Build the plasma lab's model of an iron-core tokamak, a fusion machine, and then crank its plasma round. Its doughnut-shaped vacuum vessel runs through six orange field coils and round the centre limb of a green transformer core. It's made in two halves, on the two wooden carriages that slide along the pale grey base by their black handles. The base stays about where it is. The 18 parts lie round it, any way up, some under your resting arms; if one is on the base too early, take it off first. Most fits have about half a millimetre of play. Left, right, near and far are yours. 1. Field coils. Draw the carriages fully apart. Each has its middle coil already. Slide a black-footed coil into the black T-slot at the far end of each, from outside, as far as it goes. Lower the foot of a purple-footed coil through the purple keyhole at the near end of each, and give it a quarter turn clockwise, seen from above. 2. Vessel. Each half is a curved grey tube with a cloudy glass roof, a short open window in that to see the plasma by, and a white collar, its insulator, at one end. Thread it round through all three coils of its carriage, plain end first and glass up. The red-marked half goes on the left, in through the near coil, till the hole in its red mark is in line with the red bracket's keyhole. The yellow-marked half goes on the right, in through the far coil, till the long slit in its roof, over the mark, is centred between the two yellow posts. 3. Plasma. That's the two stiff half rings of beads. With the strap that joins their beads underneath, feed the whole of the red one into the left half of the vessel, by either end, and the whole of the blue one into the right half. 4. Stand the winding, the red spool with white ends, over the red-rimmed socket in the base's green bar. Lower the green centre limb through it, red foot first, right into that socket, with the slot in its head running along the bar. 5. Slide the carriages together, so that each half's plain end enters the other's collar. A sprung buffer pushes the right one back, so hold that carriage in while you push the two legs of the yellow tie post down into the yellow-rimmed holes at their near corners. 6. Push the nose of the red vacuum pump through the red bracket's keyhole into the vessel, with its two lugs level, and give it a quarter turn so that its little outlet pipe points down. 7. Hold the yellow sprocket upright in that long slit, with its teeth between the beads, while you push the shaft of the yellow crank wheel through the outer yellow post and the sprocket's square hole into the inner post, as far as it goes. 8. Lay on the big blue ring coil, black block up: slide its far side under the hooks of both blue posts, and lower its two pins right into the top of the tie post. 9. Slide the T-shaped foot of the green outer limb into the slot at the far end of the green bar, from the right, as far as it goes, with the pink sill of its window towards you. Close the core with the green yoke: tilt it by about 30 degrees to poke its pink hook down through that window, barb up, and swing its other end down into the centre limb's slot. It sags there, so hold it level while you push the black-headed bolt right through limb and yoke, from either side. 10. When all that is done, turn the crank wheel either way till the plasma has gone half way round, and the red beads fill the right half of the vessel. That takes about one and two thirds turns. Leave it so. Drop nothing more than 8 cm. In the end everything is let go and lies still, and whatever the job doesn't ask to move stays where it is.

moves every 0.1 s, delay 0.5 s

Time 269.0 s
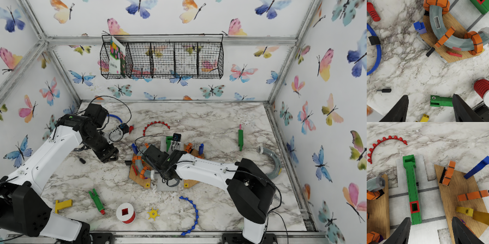C551 R494692357509575565598506479058 L427679353512597519570505428060

R531502519492515503500 L476485493506482496500
R534502519492516504500 L476485492506482496500
R536503517492516504500 L476485491506481496500
R534503515493516504500 L477487491505482496500
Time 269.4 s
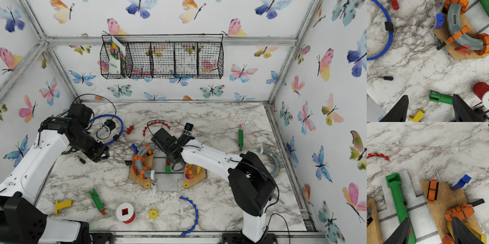C551 R504691367517579559592508463058 L419675352512596525581505442060

R536503514493516504500 L478487490506483496500
R537503513493517505500 L480487490506483496500
R535502511493516505500 L482488491505484496500
R538502510493516505500 L486489493505487497500
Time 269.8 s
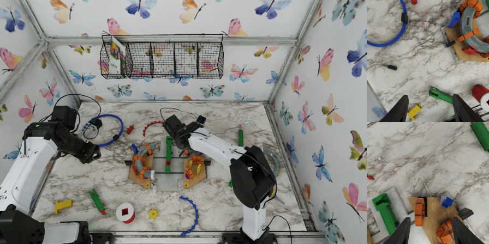C551 R516690376524583550583509445058 L411671349511594531591503459060

R538502508493516505500 L489491495504490498500
R536503506493516505500 L491493496504492498500
R538503505493516506500 L493494497504494499500
R539503504493517506500 L495495499503495500500
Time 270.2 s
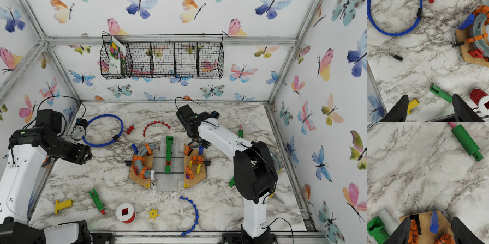C551 R526689381529585543574509433058 L405669346509593536596502472060

R537502502493516506500 L496494500503496500500
R538503501493517506500 L496494501503497500500
R539505498493517506500 L496494501503497500500
R536506497493516506500 L496494501503497500500
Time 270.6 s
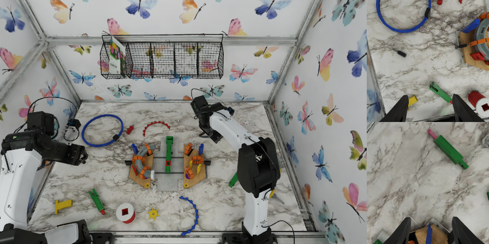C551 R540688386532588535559510420058 L402667344508592539598500481060

R537510495494516506500 L497494501503498501500
R537514495494516507500 L498495501503499501500
R536516494494516507500 L498496502
R536520494495516507500 L498498502
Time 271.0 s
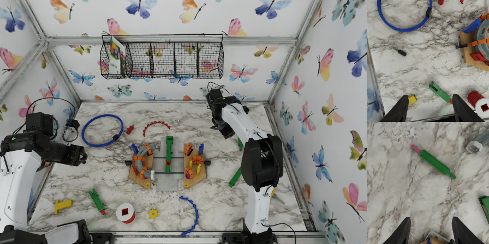C551 R552687388532591527545510412058 L402667344508592539598499482060

R535522493496516507500 L499499503
R534523493496516507500 L499499503
R535527491496517507500 L499499502
R535531489495517508500
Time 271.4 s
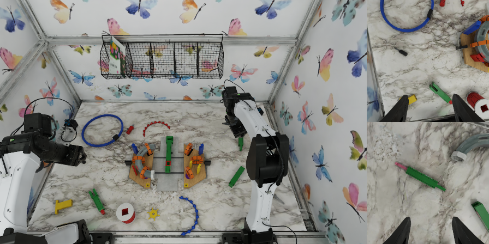C551 R567689388532593517527509404058 L402666343507591540599500484060

R531530488496516507500
R519523491497511506500
R513521493497509505500
R511521494498507505500
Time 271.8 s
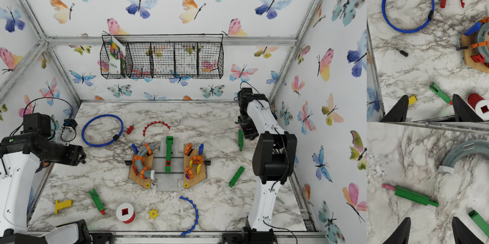C551 R580693386529595510510507401058 L401666344507591541599500484060

R511522493497507505500
R511522492497507505500
R508517494497506504500
R504517494497504503500
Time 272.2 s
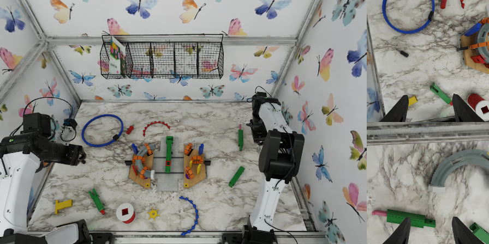C551 R590698384527596505496507400058 L401666344507591542599500484060

R501518495498502503500
R501519495498502503500
R501519496497502503500
R502515497498502503500
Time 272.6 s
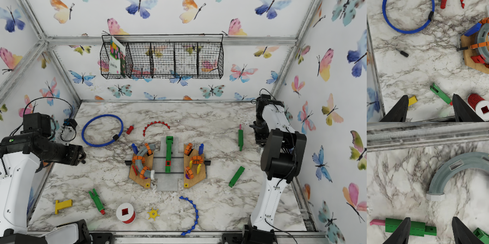C551 R593701383525597504491506401058 L401666344507591542599500484060

R502515496498502502500
R501515496498501502500
R500514495497501502500
R500511496497501502500
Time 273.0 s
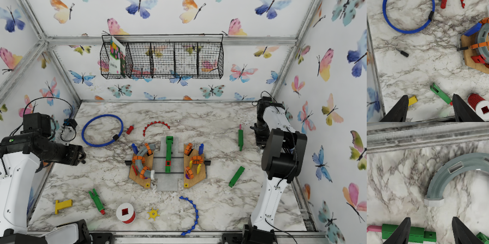C551 R593704383524597503490506401058 L401666344506591541599500484060

R500510495497501502500
R500510495497501502500
R500510495497501502500
R500510495497501502500
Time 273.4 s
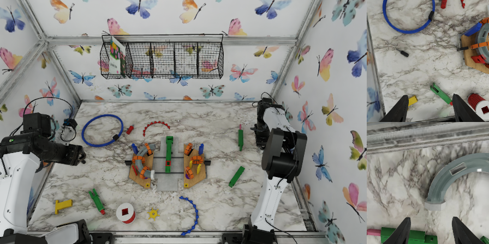C551 R594706383524597504489506401058 L401666344506591541599500484060

R500509495497501502500
R499506496498501502500
R499503497
R498501498
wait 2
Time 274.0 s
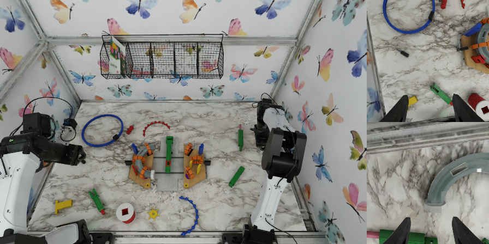C551 R594707383524597503489505401058 L401666344506591542599500484060

hold
hold
R501503499500499500500
R501507498500498499500
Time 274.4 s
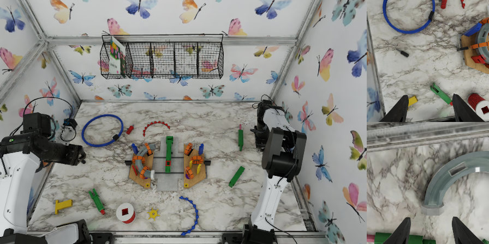C551 R594709382522597501489504401058 L401666344506591542599500484060

R502512498500497499500
R504513501501496498500
R506512504503496497500
R506507506503496497500
R506506507503497498500
R507504508503497498500
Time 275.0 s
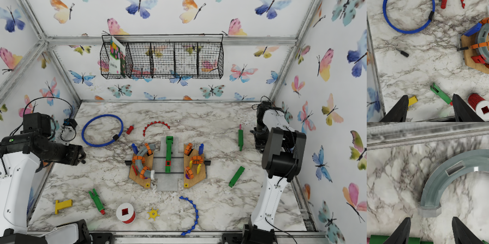C551 R594711381522598499488502401058 L401666344506591542599500484060

R507507506502498498500
R506509504501497498500
R505507503500497498500
R504507503500497498500
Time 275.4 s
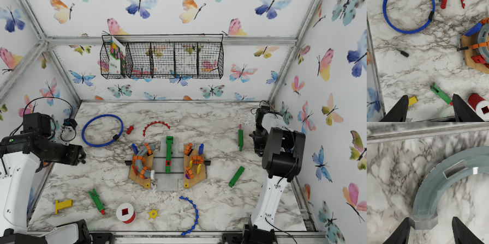C551 R594715379522598500490502401058 L401666344506591542599500484060

R505506504501498498500
R505505504
R505504503
R504502503
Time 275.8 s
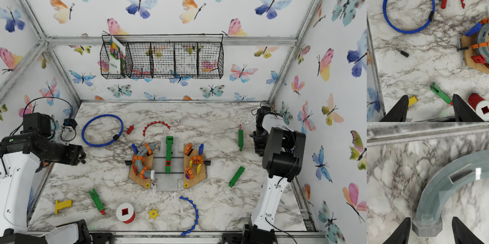C551 R595717380522597501490503401058 L401666344506591542599500484060

R504502503
R504501503
R504501502
R503501502
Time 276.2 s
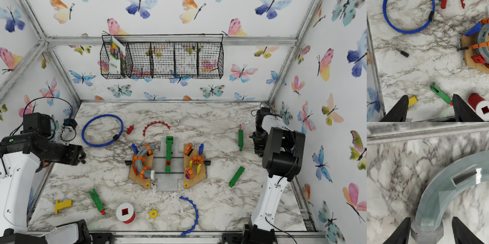C551 R595718380522597501490504401058 L401666344506591542599500484060

R503500501
R502500500
hold
hold
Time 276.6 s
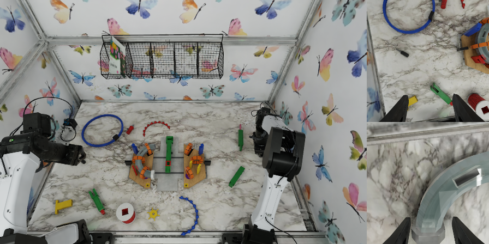C551 R595719381522597502491504401058 L401666344506591542599500484060

R500500500500500500460
R500500500500500500460
R500500500500500500460
R500500500500500500465
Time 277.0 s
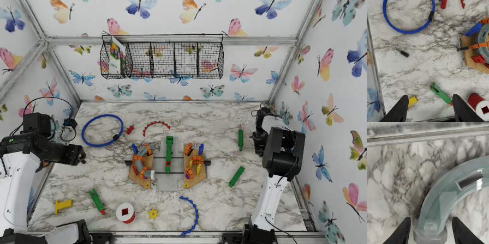C551 R596719381523597502492504400058 L401666344506591542599500484060

R500500500500500500465
R500500500500500500465
hold
hold
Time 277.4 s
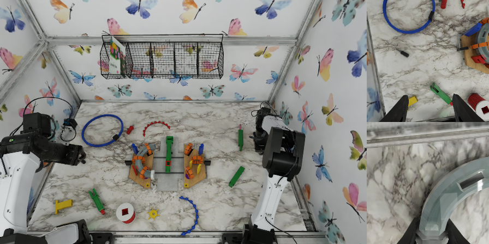C551 R596719381524597502492504400036 L401666344506591542599500484060

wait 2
R500498500
R500497500
R500492500
R500486500
R498480499499498500490
R496474498500495500490
R491472499500489501490
R488470498501484501490
R483469497503479501490
R478471495503476502490
R475474496504473502490
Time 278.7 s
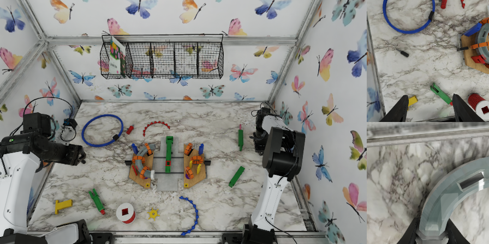C551 R596718380523597500493502400036 L401666344506591542599500484060

R475478500505472502490
R476480500505471502490
R476479501506471501490
R476479501507471501490
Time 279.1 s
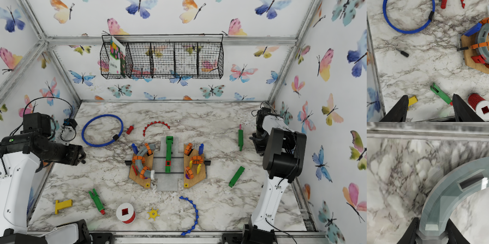C551 R593715376522598500508499400036 L401666344506591542599500484060

R476479501507471501490
R477480501507471501490
R478481501507471501490
R478483501508472501490
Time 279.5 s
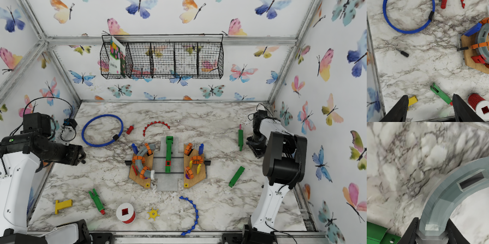C551 R588715373519598503531497405036 L401666344506591542599500484060

R478484501508472501490
R481489504509476500490
R483494507509480500490
R488498510509486501490
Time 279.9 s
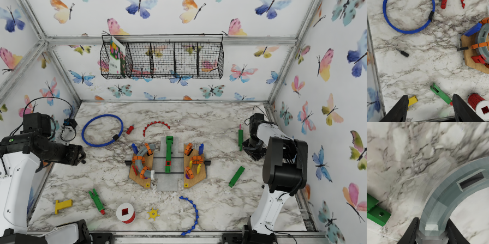C551 R581714368515599508558497418036 L401666344506591542599500484060

R491498513509491501490
R493496516509495501490
R494494516509497501490
R494495514508497501490
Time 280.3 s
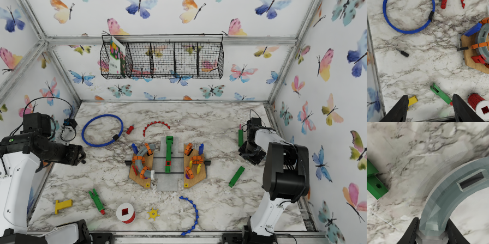C551 R577715364513599510573498432036 L401666344506591542599500484060

R494498512507498501490
R494500511506498502490
R494499511506498502490
R494500510505498502490
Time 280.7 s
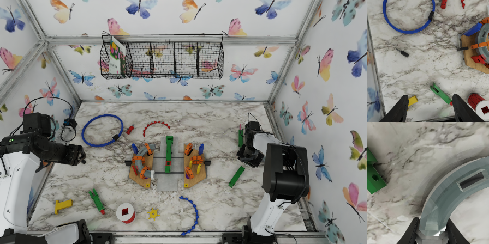C551 R576718364512598514578499438036 L401666344506591542599500484060

R493502509504498502490
R493502508504498502490
R493502507503498502490
R493502506503498502490
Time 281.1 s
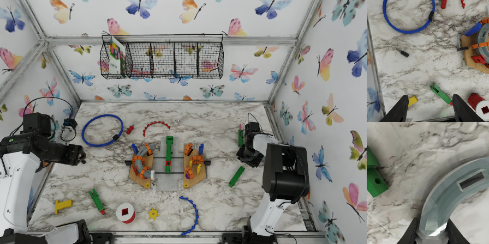C551 R576719365512598516579500438036 L401666344506591541599500484060

R493502506503498502490
R493502506503498502490
R493502506503498502490
R493502505502498502490
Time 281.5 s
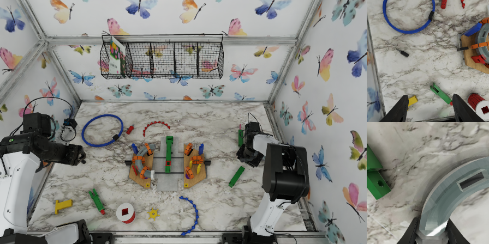C551 R576719365512598517579501438036 L401666344506591541599500484060

R493502505502498502490
R496501503501499501518
R498500501501499500518
R499500501500500500517
R499498501
R499496503
R499496503
R498496503
R498496503
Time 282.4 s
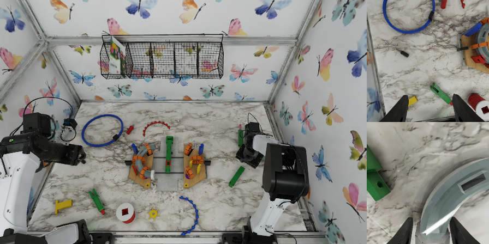C551 R576720365512598517579500438053 L401666344506591541599500484060

R499496503
R499496503
R499496503
R499496503
R499496503
R499497502
R499498501
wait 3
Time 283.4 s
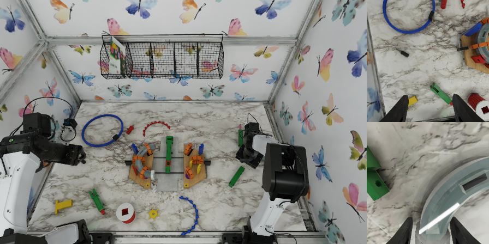C551 R576719366513598517579500439053 L401666344506591541599500484060

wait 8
R500497500
R500495500
R499489499
R498485498
R497477497
R496473495
R499473495499504502500
R501477495498508503500
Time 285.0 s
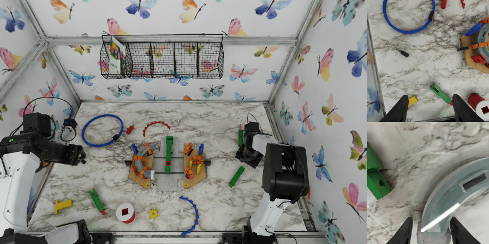C551 R576718366513598517579500439053 L401666344506591541599500484060

R505485497496515505500
R509493499495521507500
R512498501495525509500
R514506500494527510500
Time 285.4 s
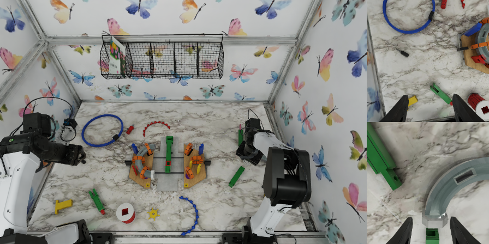C551 R575710366513597519579502438053 L401666344506591541599500484060

R514511498492528510500
R512510499492528510500
R513509500493528510500
R513508500493528509500
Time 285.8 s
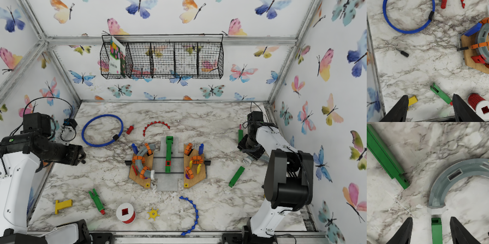C551 R576702369512597519568506427053 L401666344506591541599500484060

R514509498492528509500
R513510498492528509500
R513511497492528509500
R514511495491529509500
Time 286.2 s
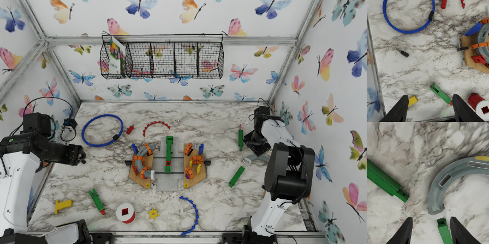C551 R581701372508599515546509412053 L401666344506591541599500484060

R514511495491529509500
R514511495491528509500
R511515493491525509500
R508519492492521508500
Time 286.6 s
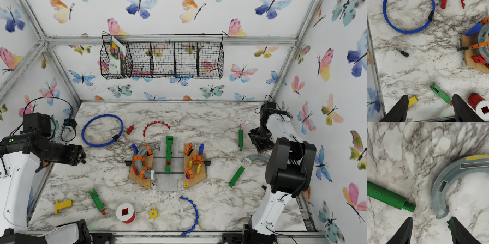C551 R585700375505599511520510402053 L401666344506591541599500484060

R504523491492514506500
R501523492493509505500
R500523493494505504500
R501523494495504503500
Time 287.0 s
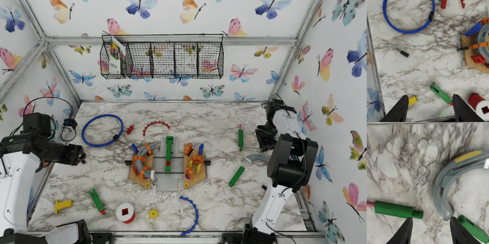C551 R590700376502600508496508400053 L401666344506591541599500484060

R501524493495503503500
R501526492495502503500
R500525492494502503500
R501522492494501503500
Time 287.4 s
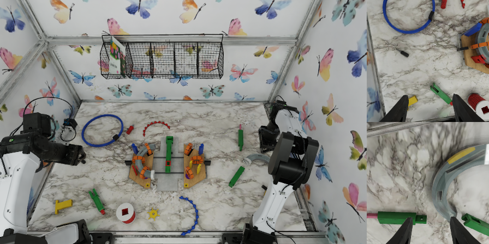C551 R591702376499600505482505402053 L401666344506591541599500484060

R501520493495501503500
R501518493495501503500
R501518492495501502500
R501518492495501502500
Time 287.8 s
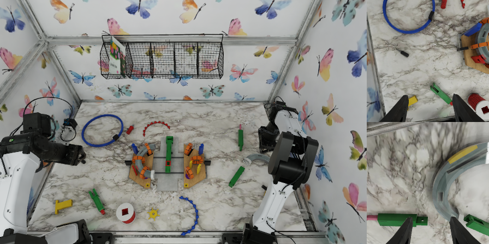C551 R591704376498600505481505402053 L401666344506591541599500484060

R501516492495501502500
R501510495497501502500
R501504498
R500500499
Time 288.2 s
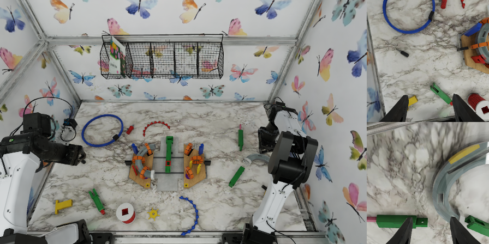C551 R591705376498600505480504402053 L401666344506591541599500484060

hold
hold
R500503499
R500508499
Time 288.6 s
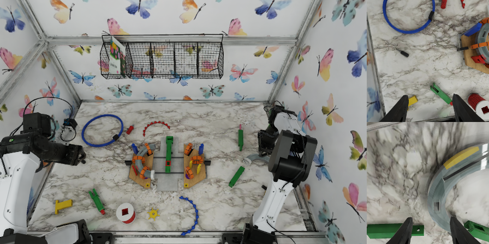C551 R591709375496600501479500402053 L401666344506591541599500484060

R501514500500501501500
R502517501
R502518502501502501500
R502513502
R501510503
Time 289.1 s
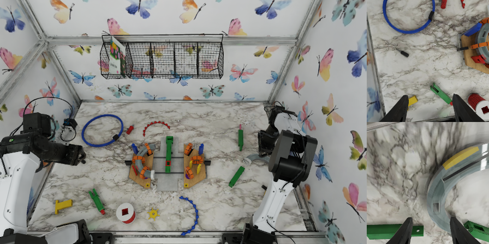C551 R591710374496600500479499402053 L401666344506591541599500484060

R502508503
R501510502
R501511501
R501509502
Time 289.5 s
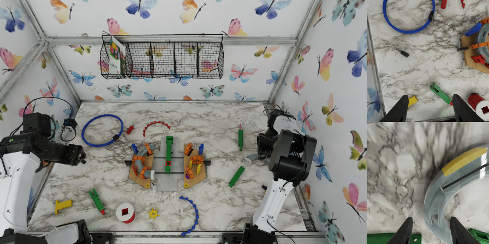C551 R591715373494600500478498402053 L401666344506591541599500484060

R501508502
R501508502
R501506501
R500505500
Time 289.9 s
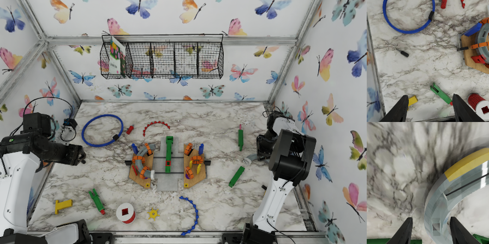C551 R591717374494600501478499402053 L401666344506591541599500484060

R500503501
hold
hold
hold
